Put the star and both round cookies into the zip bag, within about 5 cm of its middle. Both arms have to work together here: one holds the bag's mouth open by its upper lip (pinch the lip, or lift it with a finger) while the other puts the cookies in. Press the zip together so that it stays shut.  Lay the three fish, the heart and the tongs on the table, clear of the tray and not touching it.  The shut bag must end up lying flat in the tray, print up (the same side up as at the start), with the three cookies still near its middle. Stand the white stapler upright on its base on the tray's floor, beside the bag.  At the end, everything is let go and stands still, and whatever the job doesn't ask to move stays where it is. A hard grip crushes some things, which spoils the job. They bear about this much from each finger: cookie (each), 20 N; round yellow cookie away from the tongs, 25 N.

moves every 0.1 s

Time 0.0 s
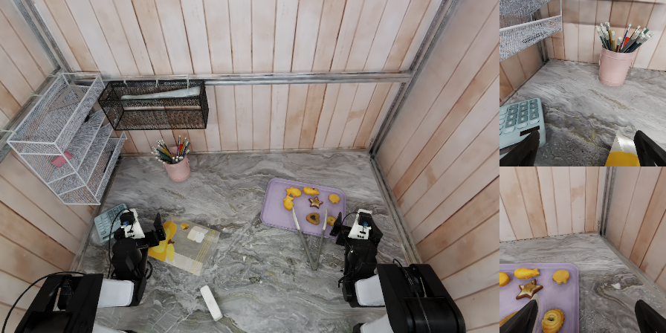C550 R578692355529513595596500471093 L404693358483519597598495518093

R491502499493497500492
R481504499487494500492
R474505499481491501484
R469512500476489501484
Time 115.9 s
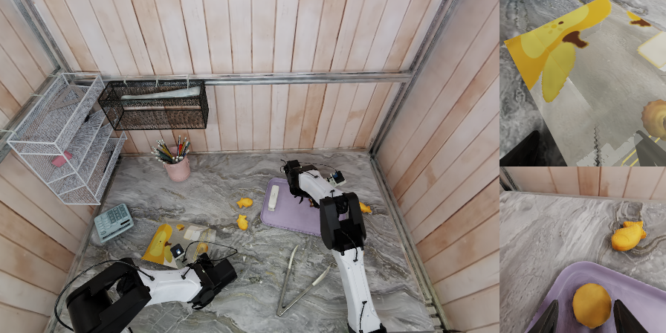C550 R572715390581556518518505402051 L437720326452564560578501562093

R501520495495500499494 L499510491493501500500
R501515496496500499494 L499510491493501500500
R501507498498500500494 L499511491493501500500
R500502499499500501494 L499511491493501500500
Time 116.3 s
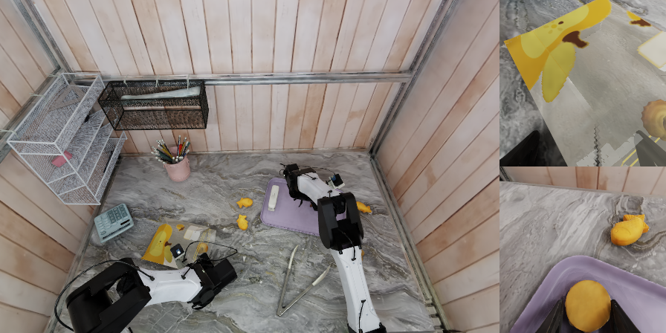C550 R572719390582555516518502402043 L437720326452564560578501562093

R500502499499500501494 L499510491493501500500
R500502499499500501495 L499511491493501500500
R500502499 L499510491493501500500
R500502499 L499510491493501500500
R500502499 L499510491493501500500
R499494500502500501507 L499510491493501500500
R499485502504500502500 L499510491493501500500
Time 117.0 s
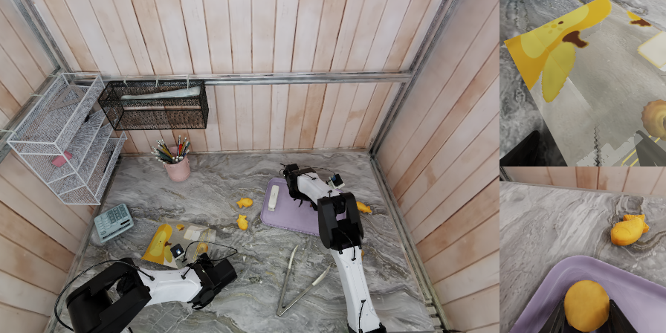C550 R572719390582555516518502402040 L437720326452564560578501562093

R498473504507500503500 L499510491493501500500
R498460506509500503500 L499511491493501500500
R498455507511500503500 L499511491493501500500
R498452509512500503500 L499510491493501500500
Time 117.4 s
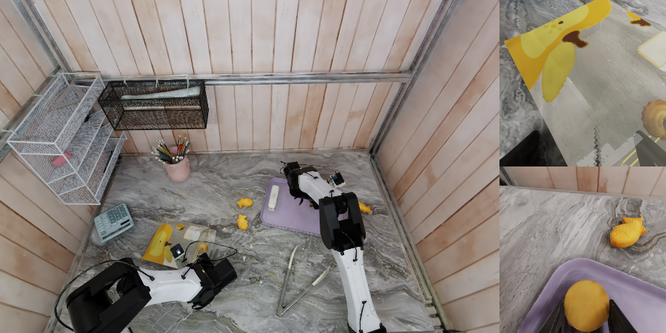C550 R572716390581556517518504402040 L437720326452564560578501562093

R499459507510500502500 L499510491493501500500
R499470505507500501500 L499510491493501500500
R499477504505500501500 L499510491493501500500
R500479504505500501500 L499511491493501500500
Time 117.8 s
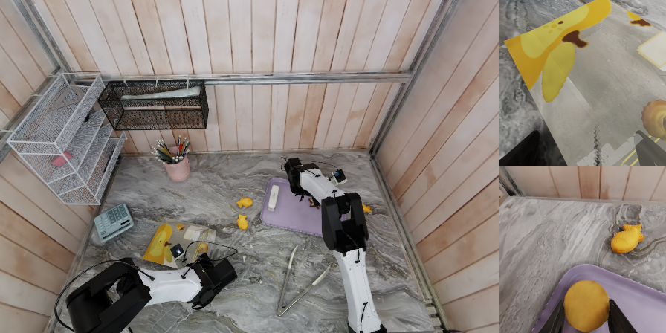C550 R572712391580557520518508402040 L437720326452564560578501562093

R500479504505500500500 L499511491493501500500
R500479504505500500500 L499510491493501500500
R499479504505500500500 L499510491493501500500
R500481503505500500500 L499510491493501500500
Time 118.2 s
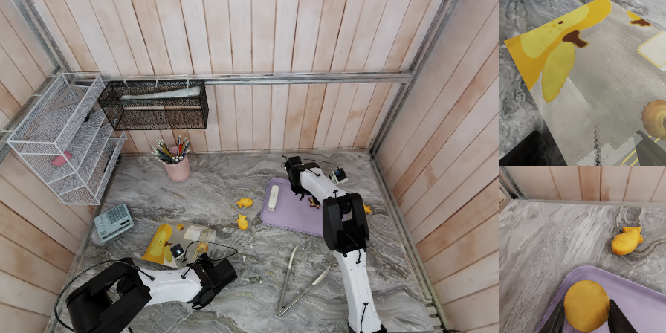C550 R572709391580557521518511402040 L437720326452564560578501562093

R500486503503500500500 L499510491493501500500
R500494502 L499511491493501500500
L499511491493501500500
R500503499 L499510491493500500500
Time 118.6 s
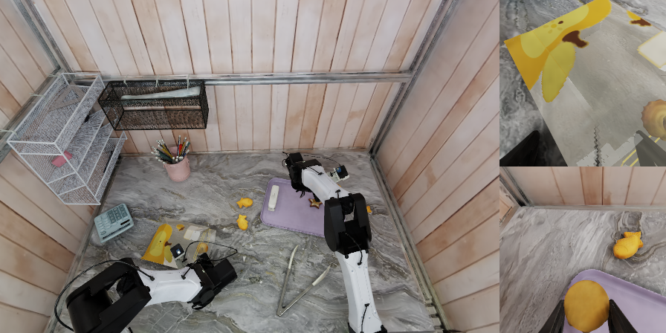C550 R572705392579557522518513403040 L437720326452564560578501562093

R500503499 L499510491493501500500
R500503500 L499510491493501500500
R500503500 L499511491493501500500
R501503500 L499511491493501500500
R500504500 L499510491493501500500
R500504500 L499510491493501500500
R500504500 L499510491493501500500
R501504500 L499510491493501500500
R492503495500492499500 L499511491493501500500
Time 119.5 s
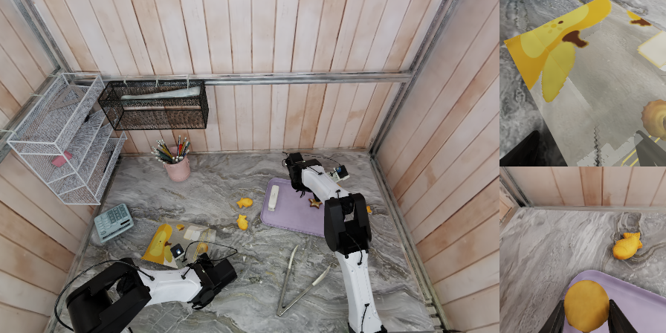C550 R572706392580556523518513403040 L437720326452564560578501562093

R482503491500484498500 L499510491493501500500
R475500487500478499500 L499510491493501500500
R465486496506474501500 L499511491493500500500
R461478504509472502500 L499510491493501500500
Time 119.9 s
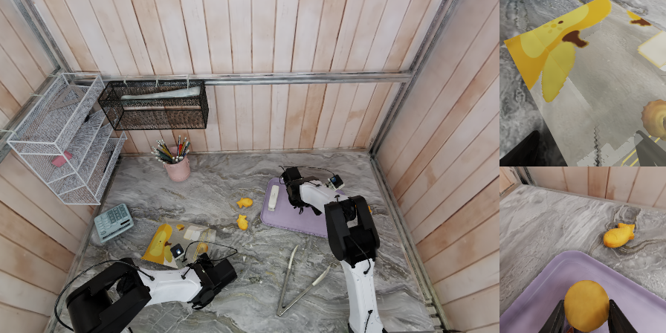C550 R568711384577556530534504406040 L437720326452564560578501562093

R462480505509471503500 L499510491493501500500
R462486503507471503500 L499510491493501500500
R461490501506470503500 L499510491493500500500
R459490501506470504500 L499510491493501500500
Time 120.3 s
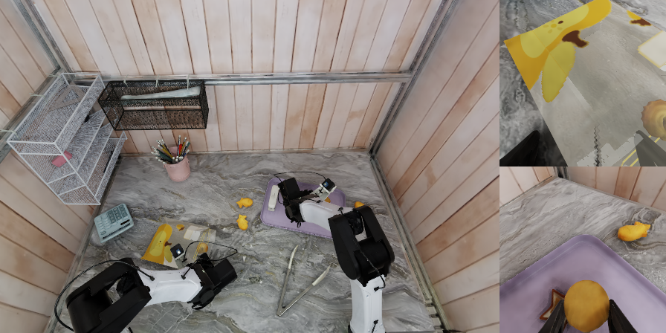C550 R559708379566554552560504420040 L437720326452564560578501562093

R458488501506469505500 L499511491493501500500
R457487501506469505500 L499510491493501500500
R457486500506469505500 L499510491493501500500
R455486499506468505500 L499511491493501500500
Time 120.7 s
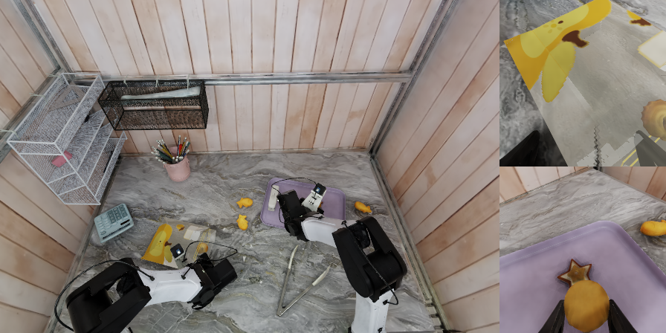C550 R550708375550554567579504438040 L437720326452564560578501562093

R455486498505468505500 L499511491493501500500
R454485497505467505500 L499510491493500500500
R454485496506467505500 L499510491493500500500
R453485494506467505500 L499510491493501500500
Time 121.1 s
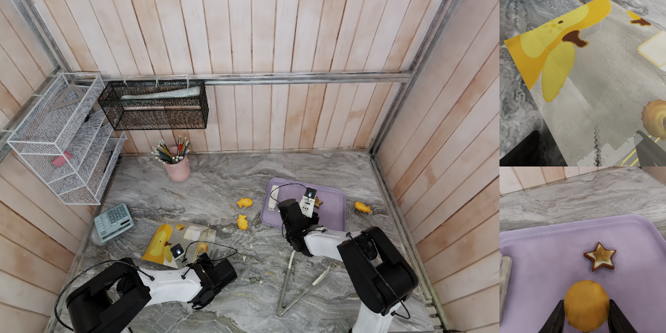C550 R542708372533555576591503458040 L437720326452564560578501562093

R452485493506467505500 L499510491493501500500
R451484492506466505500 L499510491493501500500
R452483491506466505500 L499510491493500500500
R452483490506466505500 L499510491493500500500
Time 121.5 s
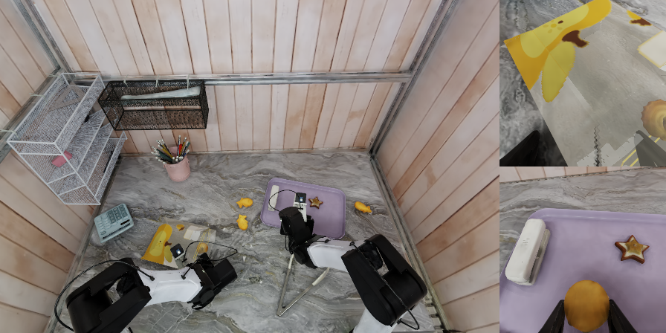C550 R531709367509556582599502487040 L437720326452564560578501562093

R451483489506466505500 L499510491493501500500
R451483487506465505500 L499510491493501500500
R451483486505465505500 L499511491493501500500
R451482485505465505500 L499510491493500500500
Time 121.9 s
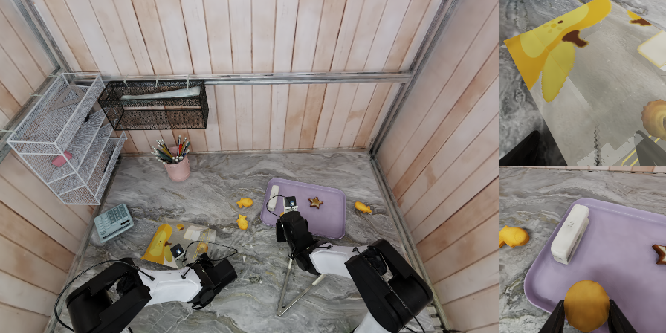C550 R522709364487558581599502514040 L437720326452564560578501562093

R450482483506465505500 L499510491493500500500
R450482481506464506500 L499510491493501500500
R451483479505464505500 L499510491493501500500
R452482479505464506500 L499510491493500500500
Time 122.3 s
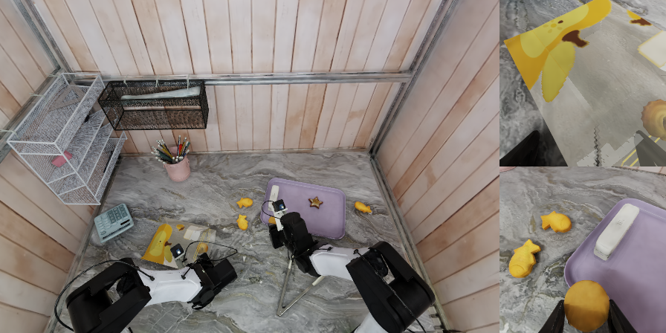C550 R512709359466559574591502540040 L437720326452564560578501562093

R452481478506464506500 L499511491493500500500
R452480478505464506500 L499510491493501500500
R452480477505464506500 L499510491493501500500
R452479478505464505500 L499510491493500500500
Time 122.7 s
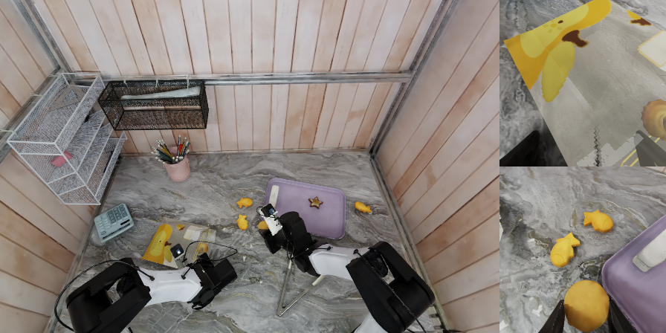C550 R503708355448559562577502563040 L437720326452564560578501562093

R452481477505464505500 L499510491493500500500
R453485475503464505500 L499510491493501500500
R455490472502464504500 L499510491493501500500
R456492471501464504500 L499510491493500500500
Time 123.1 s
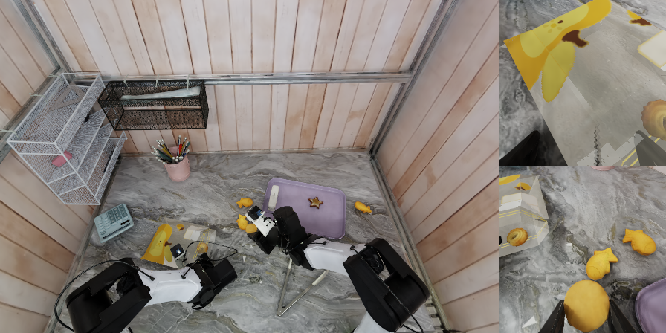C550 R493706351434558548560501580040 L437720326452564560578501562093

R456492470501464504500 L499510491493500500500
R454494469502464504500 L499510491493501500500
R453496468502464505500 L499510491493501500500
R456503471502470505500 L499510491493501500500
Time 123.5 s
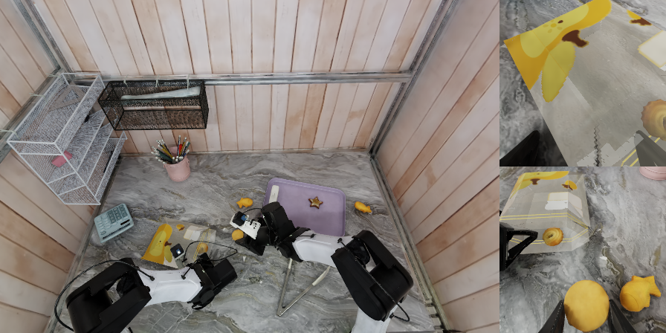C550 R482707346425559528535500594040 L437720326452564560578501562093

R461506475502477506500 L499510491493500500500
R468505480502483507500 L499510491493501500500
R474502485502487508500 L499510491493501500500
R477497491503490509500 L499510491493500500500
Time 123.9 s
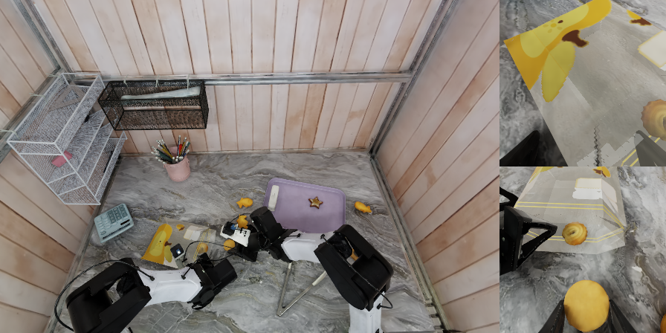C550 R475714341423562516522502598040 L437720326452564560578501562093

R478493495504492510500 L499510491493500500500
R479492495504492509500 L499510491493501500500
R481489495503493509500 L499510491493501500500
R484490495502493509500 L499511491493500500500
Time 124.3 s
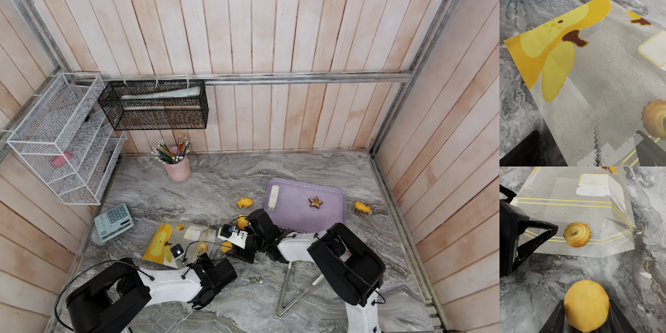C550 R472717341422561515520501598040 L437720326452564560578501562093

R486491495502494508500 L499510491493500500500
R488494494501494507500 L499510491493500500500
R488494493501494507500 L499510491493501500500
R488492494501494507500 L499510491493501500500
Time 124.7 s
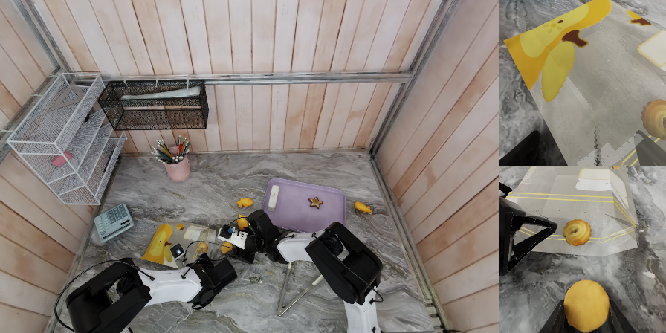C550 R472718340422561515520502598040 L437720326452564560578501562093

R488490494501494508500 L499510491493500500500
R488489494501494508500 L499510491493500500500
R488488494502494508500 L499510491493501500500
R488488494501494508500 L499510491493500500500
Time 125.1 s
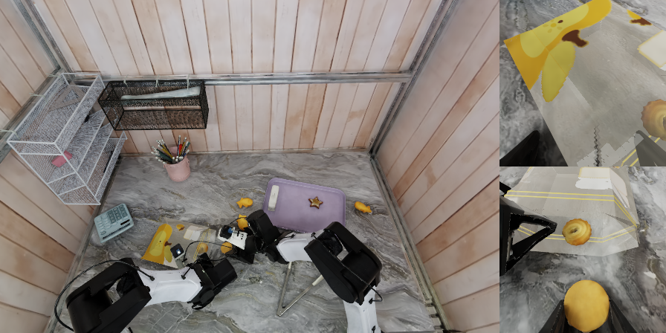C550 R472718341422561515520501598040 L437720326452564560578501562093

R488488494501494507500 L499511491493500500500
R490490494501494507500 L499510491493500500500
R492492494500495505500 L499510491493501500500
R495494496500497504500 L499510491493501500500
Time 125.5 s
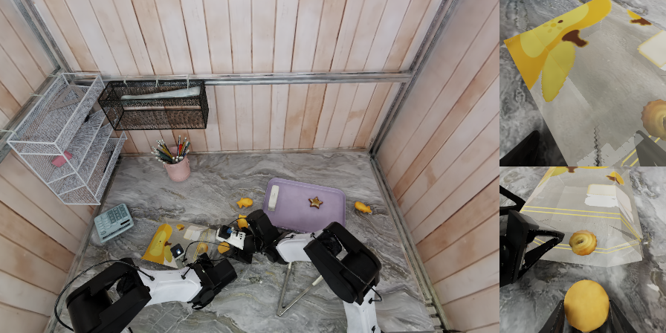C550 R470716339419557512516502599040 L437720326452564560578501562093

R497497498 L499510491493500500500
L499510491493500500500
L499510491493500500500
R501502500 L499510491493501500500
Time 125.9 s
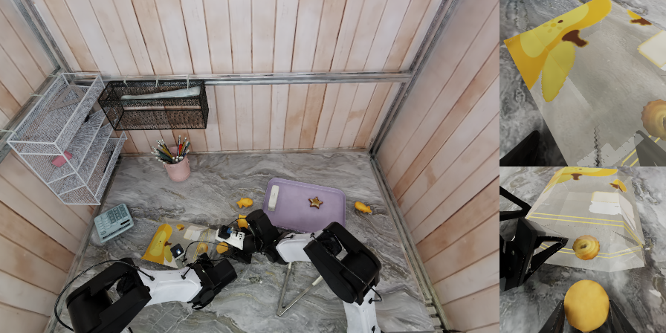C550 R469715339417555511514502599040 L437720326452564560578501562093

R501502500 L499510491493500500500
R501502500 L499511491493500500500
L499510491493501500500
L499510491493501500500
L499510491493500500500
L499510491493500500500
L499510491493501500500
R497502502 L499510491493500500500
R492503502 L499510491493500500500
R487503504500501499500 L499510491493501500500
R484501505501502500500 L499511491493501500500
R485501506501503500500 L499510491493500500500
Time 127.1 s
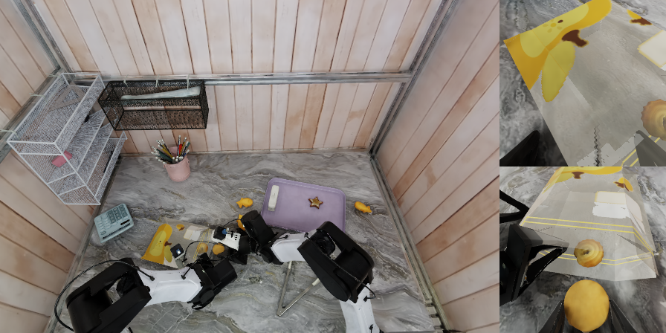C550 R465717339418556510514503599040 L437720326452564560578501562093

R486502507501503500500 L499510491493500500500
R488503508 L499510491493501500500
R489503508 L499510491493501500500
R489502508 L499510491493500500500
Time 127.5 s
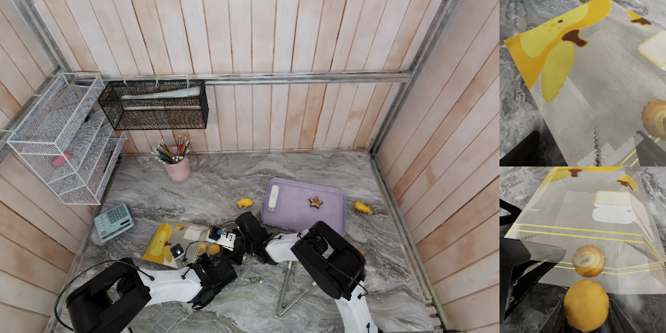C550 R462719339418557511515503599040 L437720326452564560578501562093

R487501508 L499510491493500500500
R484501507 L499510491493500500500
R484501506 L499510491493500500500
R490501505 L499510491493500500500
